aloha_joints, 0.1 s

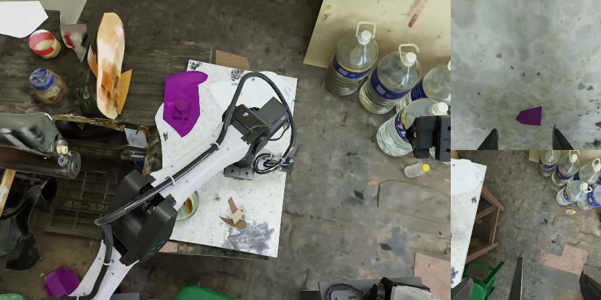R joints -13 77 99 -85 -5 -11, 273 -354 330, 48 -2 -88, -1 -100 1, 92. L joints -48 140 121 -71 -2 54, 326 -34 42, 4 4 -100, -98 20 -3, 45. Camera 51 3 915, 34 -1 -94, -5 -100 -1
[-0.834, 2.447, 2.112, -1.245, -0.044, 0.943, 0.49, -0.220, 1.340, 1.729, -1.477, -0.083, -0.187, 1.00]

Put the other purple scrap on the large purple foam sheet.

[-0.826, 2.497, 2.113, -1.247, -0.020, 0.936, 0.49, -0.220, 1.340, 1.729, -1.477, -0.083, -0.187, 1.00]
